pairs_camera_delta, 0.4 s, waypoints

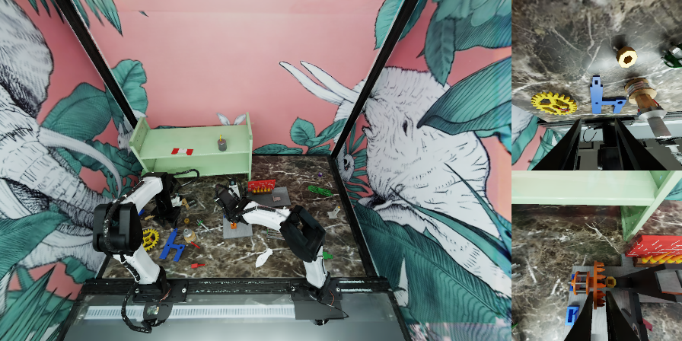R -100 138 910, -11 -14 99, 99 -8 9, 14. L -379 241 832, -6 86 51, 99 12 -10, 44. Camera 891, 2 -63 -77

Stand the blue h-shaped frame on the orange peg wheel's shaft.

R: position x=+0 y=+0 z=+0 rotation rx=+0.1 ry=-0.3 rz=-0.1 grip=-14 | L: position x=-1 y=+9 z=+18 rotation rx=-1.7 ry=-0.9 rz=+0.7 grip=+1
